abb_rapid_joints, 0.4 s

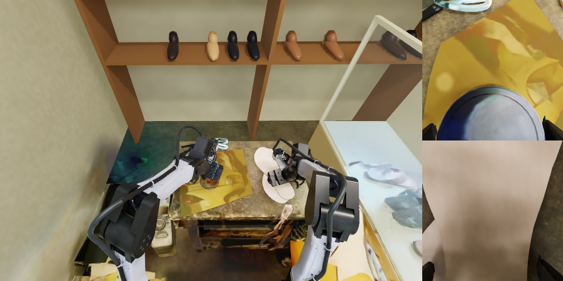R joints -13 117 76 -28 -12 -29, 443 -297 19, 38 13 -92, 31 -95 0, 92. L joints -26 110 80 -26 0 0, 440 16 107, 51 -24 -82, -44 -90 -1, 92. Camera -45 5 823, 66 0 -75, 0 -100 0
T_ROB_R: MoveAbsJ [-13.1,117.2,75.5,-28.3,-11.6,-29.0], vmax, fine, tool0;
T_ROB_R: g_MoveTo 91.8;
T_ROB_L: MoveAbsJ [-25.9,109.8,80.2,-26.4,0.1,0.2], vmax, fine, tool0;
T_ROB_L: g_MoveTo 91.8;

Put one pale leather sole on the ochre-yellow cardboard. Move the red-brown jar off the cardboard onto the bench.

T_ROB_R: MoveAbsJ [-13.2,117.2,75.8,-28.6,-11.6,-29.2], vmax, fine, tool0;
T_ROB_R: g_MoveTo 50.5;
T_ROB_L: MoveAbsJ [-26.0,109.8,80.2,-26.4,0.2,0.3], vmax, fine, tool0;
T_ROB_L: g_MoveTo 50.1;
